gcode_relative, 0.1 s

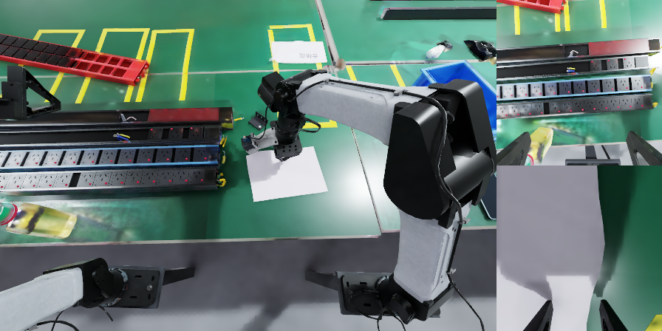R 358 -86 20, 0 -1 -100, 99 17 0, 46. L 269 355 319, 47 1 -88, -1 -100 -2, 95. Camera 59 1 563, 42 2 -91, 3 -100 -1

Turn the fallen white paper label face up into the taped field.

T1 G91 G1 X0.0 Y0.0 Z0.0 A0.0 B0.0 C0.0 S45.7
